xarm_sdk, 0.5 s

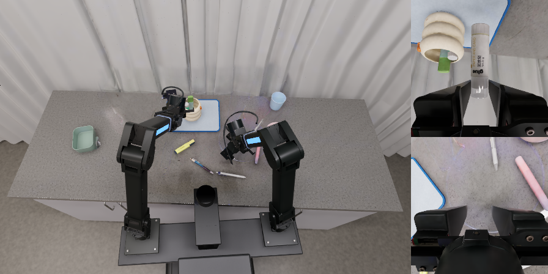R 392 -160 102, 50 -11 -86, -67 -67 -31, 39. L 514 135 192, 71 10 -69, -12 99 2, 24. Camera -148 28 1116, 49 -3 -87, -6 -100 0
right.set_servo_cartesian([391.7, -160.1, 101.6, -160.3, -24.0, -53.4])
right.set_gripper_position(388)
left.set_servo_cartesian([513.7, 134.5, 192.2, 178.7, 46.2, -173.8])
left.set_gripper_position(240)

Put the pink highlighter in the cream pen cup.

right.set_servo_cartesian([318.1, -244.3, 62.7, -180.6, -19.9, -17.1])
right.set_gripper_position(396)
left.set_servo_cartesian([571.4, 75.5, 228.3, 178.7, 66.4, -177.0])
left.set_gripper_position(0)
